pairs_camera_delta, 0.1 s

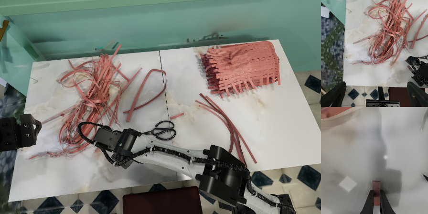R -120 174 742, -14 30 94, 62 -72 32, 10. L -343 50 468, -7 -9 99, 99 -12 6, 94. Camera 763, 0 -40 -92

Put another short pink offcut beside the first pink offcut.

R: position x=+6 y=-14 z=-20 rotation rx=+0.1 ry=+0.5 rz=+0.3 grip=-10 | L: position x=+0 y=+0 z=+0
